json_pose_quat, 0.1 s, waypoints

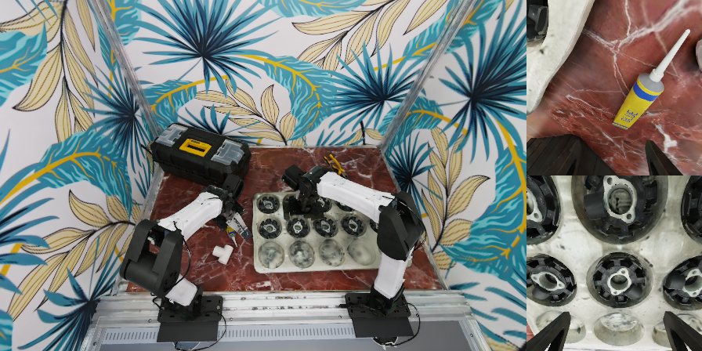R 277 -70 96, 1 3 -100, 2 -100 -3, 92. L 287 189 75, 25 -3 -97, -65 73 -19, 59. Camera -123 87 862, 62 -2 -79, -2 -100 2
{"right": {"position": [0.277, -0.070, 0.096], "rotation": [0.017, -1.000, -0.010, -0.005], "gripper": 0.092}, "left": {"position": [0.287, 0.189, 0.075], "rotation": [0.110, -0.359, 0.925, -0.060], "gripper": 0.059}}

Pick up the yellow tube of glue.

{"right": {"position": [0.273, -0.076, 0.095], "rotation": [-0.002, -1.000, -0.009, 0.007]}, "left": {"position": [0.276, 0.193, 0.062], "rotation": [0.095, -0.343, 0.934, -0.034], "gripper": 0.058}}
